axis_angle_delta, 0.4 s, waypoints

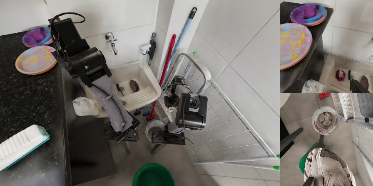R 219 -169 231, 5 0 -100, 15 -99 1, 33. L 183 314 707, 65 59 -49, 67 -74 0, 69. Camera -182 39 1055, 51 1 -86, 6 -100 2

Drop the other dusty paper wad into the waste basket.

right position: -0.6 -0.2 0.2; rotation: 0.02 0.66 0.75 0.5; gripper: 2.9
left position: 0.0 0.0 0.0; rotation: 0.92 0.27 -0.29 0.1; gripper: 6.9
